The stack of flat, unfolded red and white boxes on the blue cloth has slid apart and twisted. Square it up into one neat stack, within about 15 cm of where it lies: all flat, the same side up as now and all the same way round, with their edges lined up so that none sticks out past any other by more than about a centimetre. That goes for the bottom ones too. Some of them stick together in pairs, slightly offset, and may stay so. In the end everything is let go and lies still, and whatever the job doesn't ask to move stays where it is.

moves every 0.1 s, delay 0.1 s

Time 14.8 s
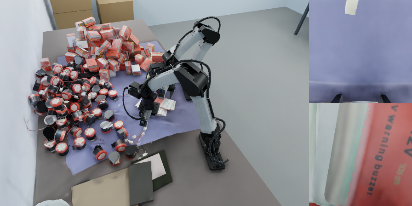C544 R517722492496598478404502527061 L495722457506597524404499528036

R493500497499500503500 L511498498502499498500
R493500497498500503500 L510497499502500498500
R493500497498500503500 L510498498502500497500
R494500497498500503500 L510498498502500497500
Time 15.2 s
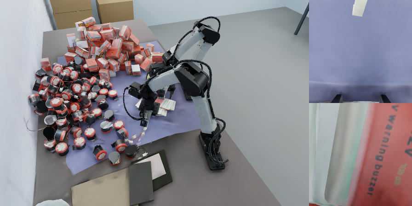C544 R517722492496598479404502527061 L496722457506597524404499528036

R494500497498500503500 L510498499502500498500
R494500497498500503500 L510498499
R497500498 L506498500
L502498501
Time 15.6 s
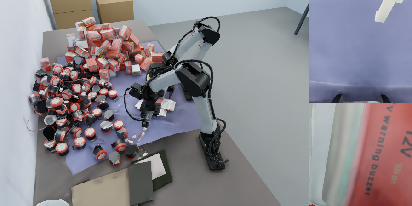C544 R515722491494597478404500528061 L498722456508597525404501527036

L501498502
L501498502
L501498502
L501498502
L501498501
L501498501
L501498502
L500498502
L500498502
L500498501
